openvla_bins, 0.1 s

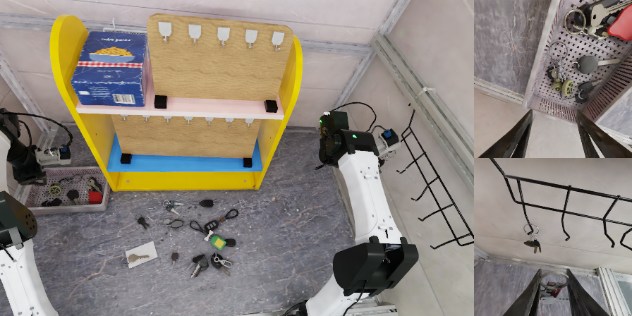R 377 25 711, 83 20 52, 20 76 -62, 35. L -621 55 815, -13 51 85, 46 79 -41, 60. Camera 861, 14 -57 -81

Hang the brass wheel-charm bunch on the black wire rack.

132 129 129 127 130 128 69 128 129 128 128 128 127 168
